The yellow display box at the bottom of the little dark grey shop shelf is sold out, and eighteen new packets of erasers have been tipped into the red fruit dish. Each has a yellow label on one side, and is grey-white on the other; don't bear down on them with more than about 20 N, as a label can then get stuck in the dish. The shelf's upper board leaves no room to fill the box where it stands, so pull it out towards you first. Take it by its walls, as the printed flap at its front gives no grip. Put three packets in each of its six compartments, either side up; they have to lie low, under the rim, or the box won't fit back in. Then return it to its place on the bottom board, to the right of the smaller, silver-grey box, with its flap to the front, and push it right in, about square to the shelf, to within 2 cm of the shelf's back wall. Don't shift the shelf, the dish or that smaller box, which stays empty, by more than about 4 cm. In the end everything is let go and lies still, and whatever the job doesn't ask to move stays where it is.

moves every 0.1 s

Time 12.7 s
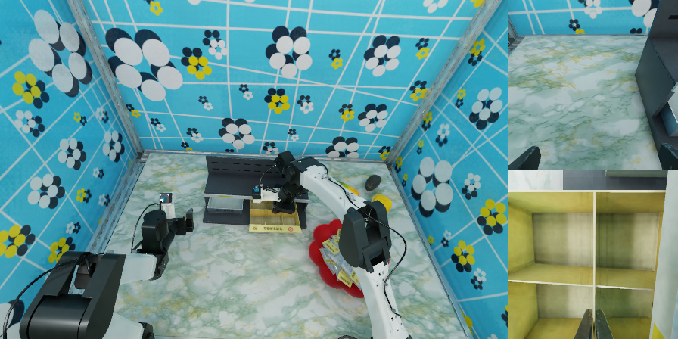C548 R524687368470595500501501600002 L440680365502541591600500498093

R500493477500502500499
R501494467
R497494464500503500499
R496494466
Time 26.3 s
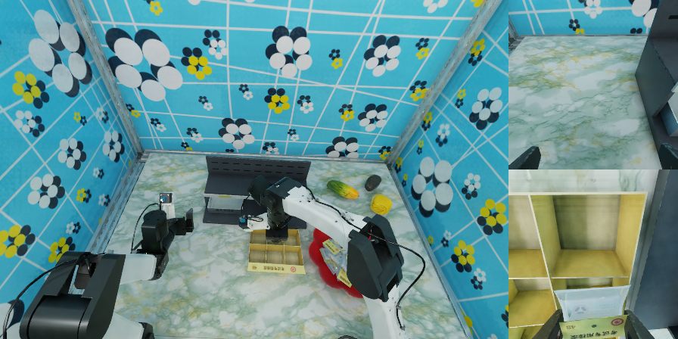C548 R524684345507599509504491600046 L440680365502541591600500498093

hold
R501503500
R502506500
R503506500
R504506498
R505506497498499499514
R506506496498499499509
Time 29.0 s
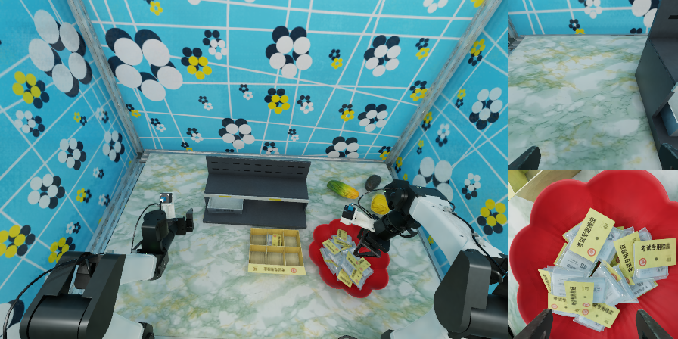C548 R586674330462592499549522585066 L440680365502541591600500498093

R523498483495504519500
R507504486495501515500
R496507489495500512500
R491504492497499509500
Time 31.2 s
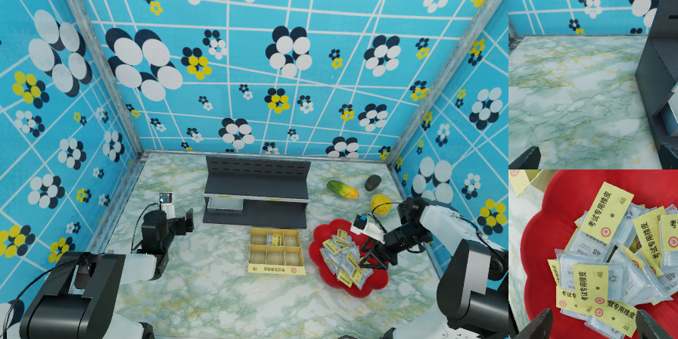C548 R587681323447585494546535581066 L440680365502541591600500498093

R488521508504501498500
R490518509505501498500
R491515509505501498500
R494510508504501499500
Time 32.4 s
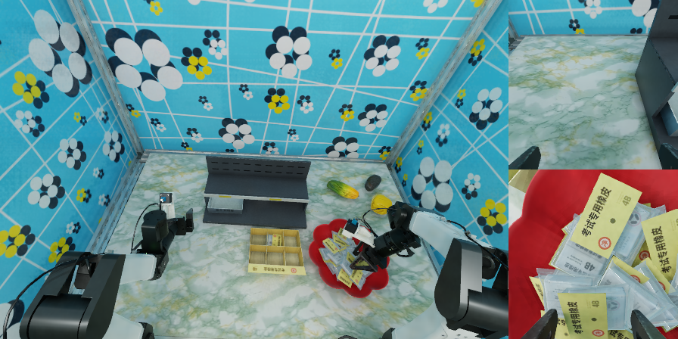C548 R583687325448585496548533581057 L440680365502541591600500498093

R499502502502499499494
R500501501501500499494
R500500501500500499494
R500500500500500499494
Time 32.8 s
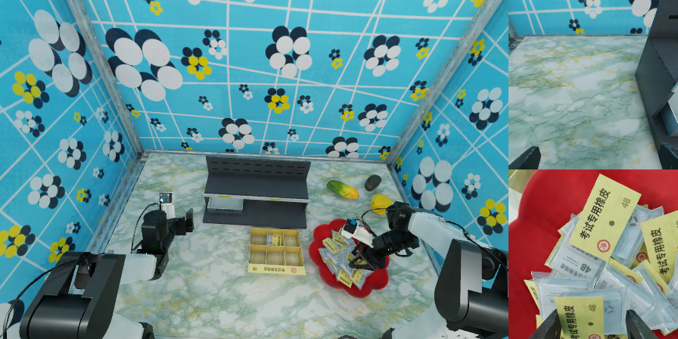C548 R583688325448585498548531582049 L440680365502541591600500498093

R501499499500500499494
R501499499500500499494
R502499499500500500494
R502499500500500500494
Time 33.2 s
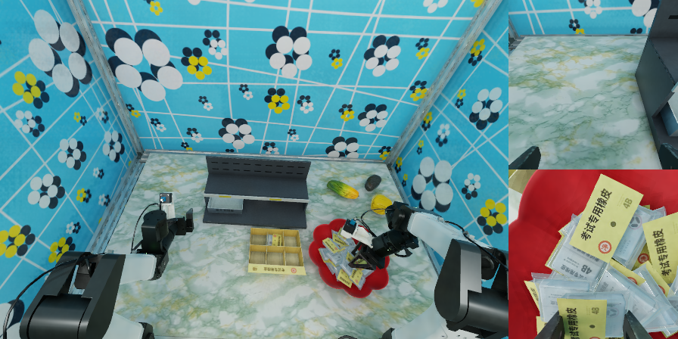C548 R583688325448585497548531582043 L440680365502541591600500498093

R502499500500500499494
R502498500500500499494
R502498500500500500507
R502499500
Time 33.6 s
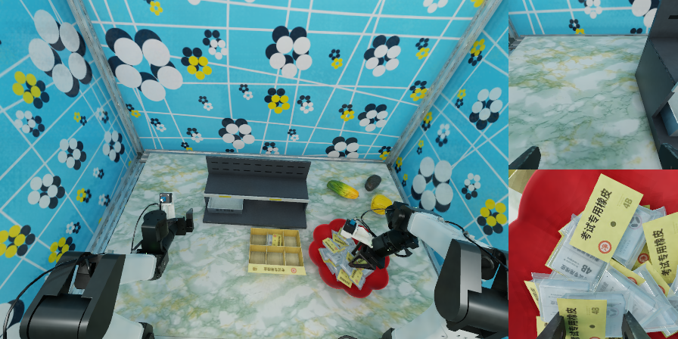C548 R583688325448585497548531582042 L440680365502541591600500498093

hold
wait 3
R503490500500499499500
R506482501
R500472504502496496500
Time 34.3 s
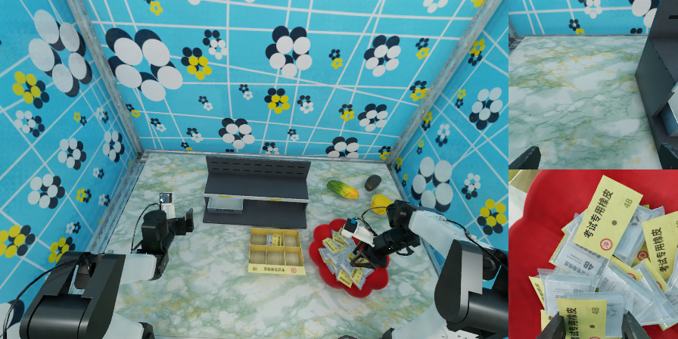C548 R584685325450586497547531583042 L440680365502541591600500498093

R492466505504494494500
R472472507504490491500
R455481509504487488500
R439494514504486485500
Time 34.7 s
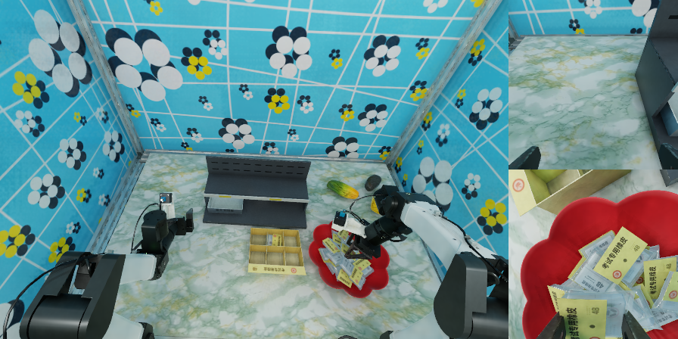C548 R574677328459591495536521591042 L440680365502541591600500498093

R433501520506487483500
R430505528509488481500
R429509534510489481500
R432511535511491481500
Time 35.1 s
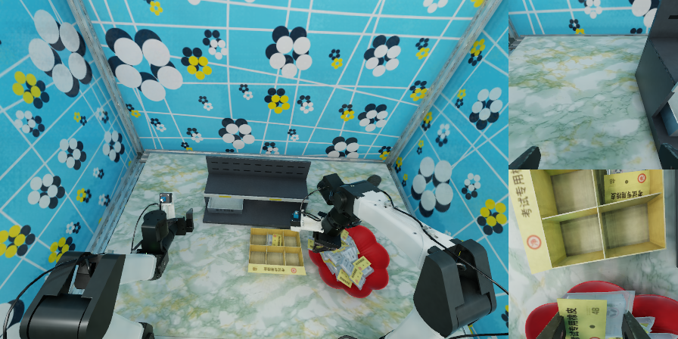C548 R549677333478597493517511598042 L440680365502541591600500498093

R435510535511491482500
R445509530510493484500
R455510525509494486500
R469514517506497489500
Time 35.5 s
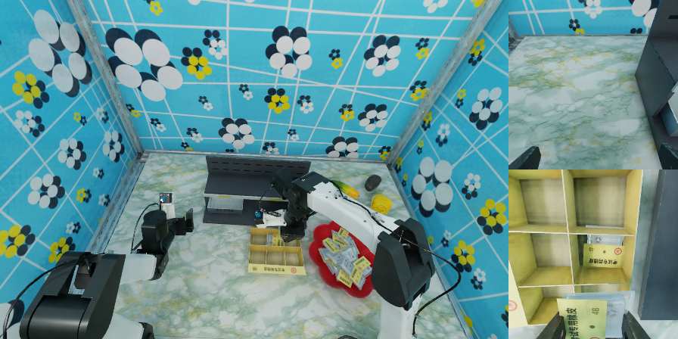C548 R530678342493600501505499600042 L440680365502541591600500498093

R477516513504499491500
R484518510502500494500
R486519508502501496500
R490515506
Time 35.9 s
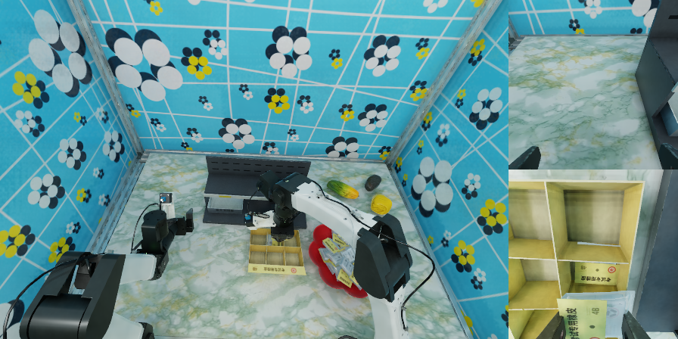C548 R526682343500600502502498600042 L440680365502541591600500498093

R492510506
R492506506502502501500
R492505506502502501500
R492506506502502502500
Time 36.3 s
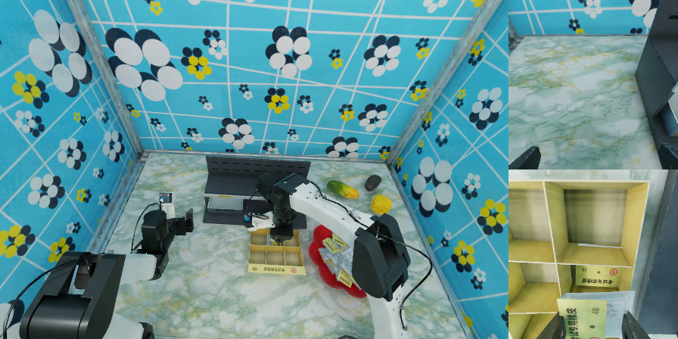C548 R526683343501600502503498600042 L440680365502541591600500498093

R492505506
R492505506
R494505504
R496503503
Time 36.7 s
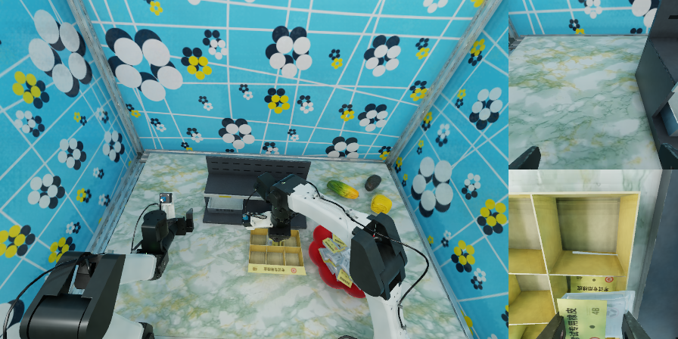C548 R524685345500600503504497600042 L440680365502541591600500498093

R498500501
hold
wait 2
R501501497500499499500
R500502495500498499500
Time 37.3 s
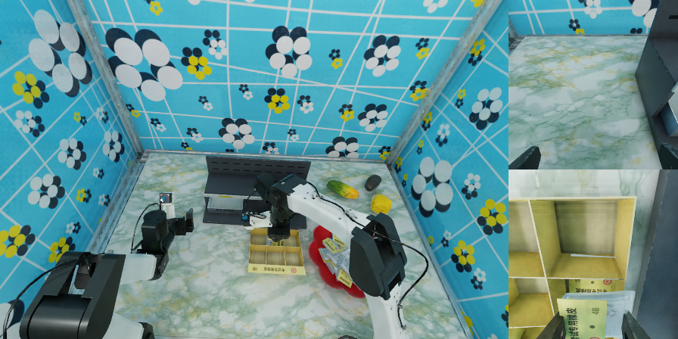C548 R524685345499600503504497600042 L440680365502541591600500498093

R500502495
R502503495
R504505496
R504508496
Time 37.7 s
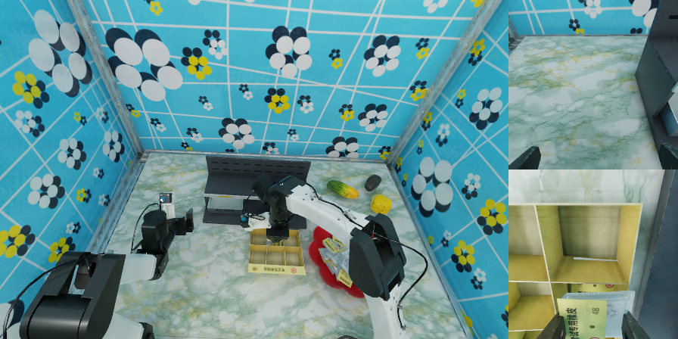C548 R523685344499600504503496600042 L440680365502541591600500498093

R504507497
R504505497
R504503497499499499514
R505504496499499499509
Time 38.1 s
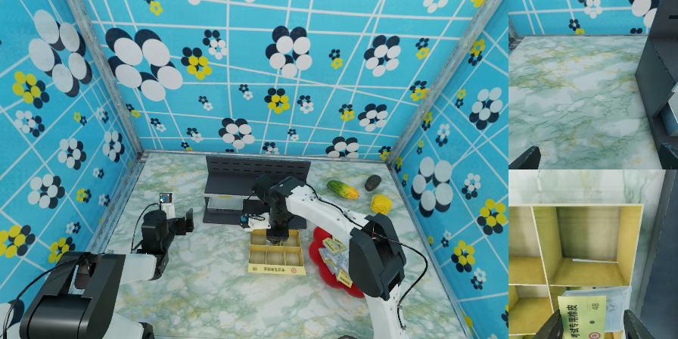C548 R523686344499600504503496600050 L440680365502541591600500498093

R505503496
R505503496
R503501497
R502499499
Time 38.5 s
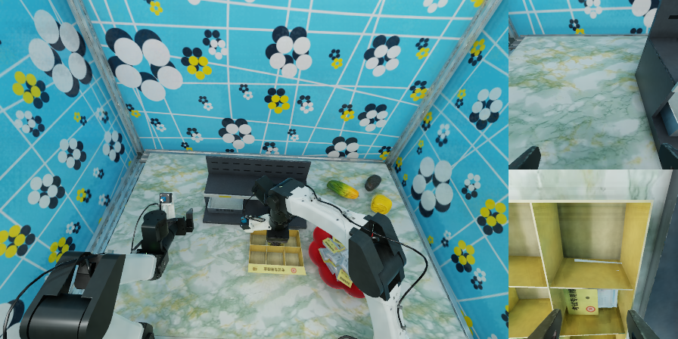C548 R523687344500600503503497600052 L440680365502541591600500498093

R502499499
R502490499
R502481499
R508473497499502502500
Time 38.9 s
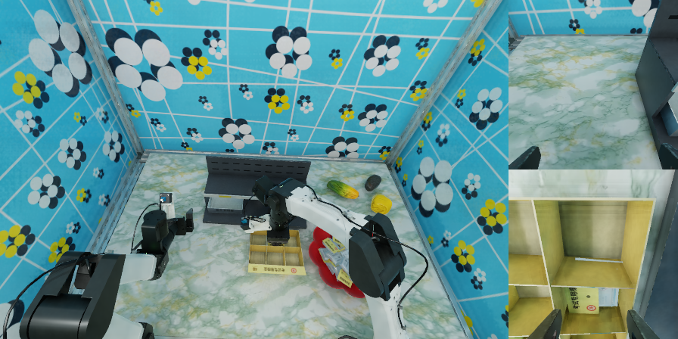C548 R524687343500600503503497600052 L440680365502541591600500498093

R514465495499504503500
R529464491498509507500
R542468486496513510500
R558476479493518513500
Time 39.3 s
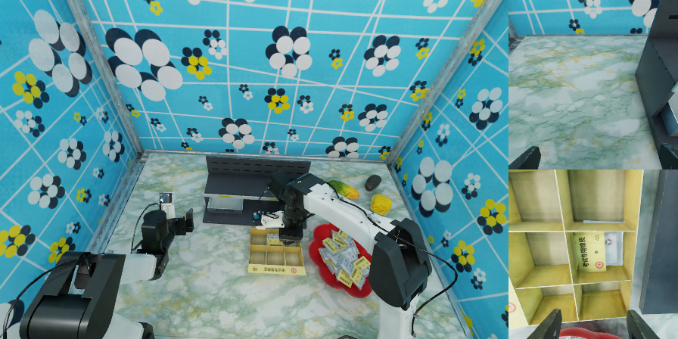C548 R535678340497600501511499599052 L440680365502541591600500498093

R561480477492521516500
R561484476492522518514
R558485477492521520514
R556489477493520521508
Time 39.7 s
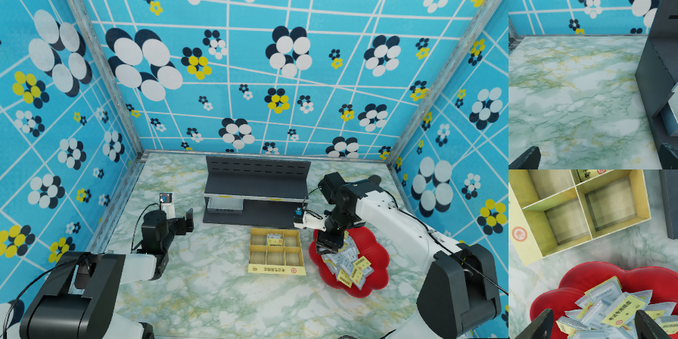C548 R560674331483598497537510593064 L440680365502541591600500498093

R556492477493519521500
R551495476493516519500
R545495477493514518500
R532498479494510517500
